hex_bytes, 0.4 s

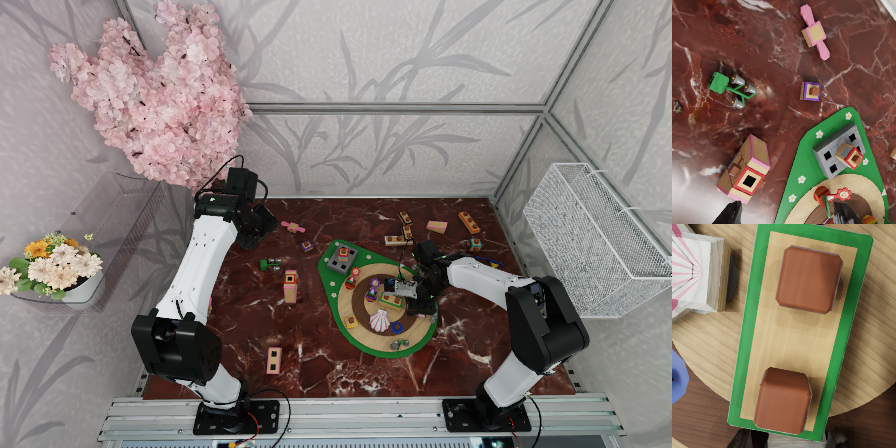R 225 858 405, -25 97 3, 18 2 98, 39. L -183 639 507, 12 88 47, 74 -40 55, 44. Camera 882, 0 77 64, 100 0 0

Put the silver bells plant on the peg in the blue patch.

7B986F51E75E8178CD93687488077A9447E4D6870D
